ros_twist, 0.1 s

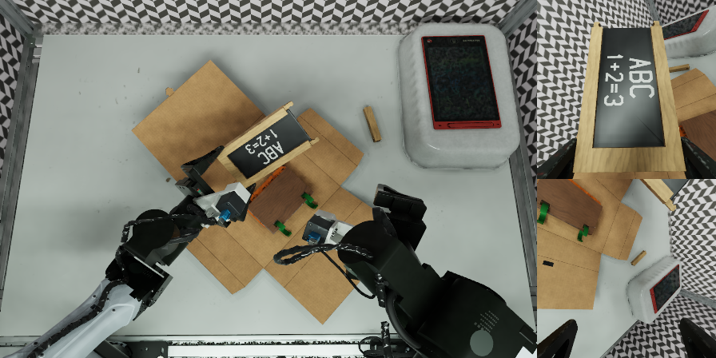R 244 -156 265, 65 -1 -76, 74 -24 63, 91. L 340 60 190, 77 -63 -15, -59 -59 -55, 84. Camera 155 7 851, 25 -1 -97, -1 -100 1

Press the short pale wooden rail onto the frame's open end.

right_twist: {linear: {x: 0.061, y: -0.034, z: -0.053}, angular: {x: 0.21, y: -0.05, z: -0.67}}
right_gripper: {position: 0.092}
left_twist: {linear: {x: -0.006, y: 0.001, z: -0.021}, angular: {x: 0.03, y: 0.07, z: 0.02}}
left_gripper: {position: 0.069}
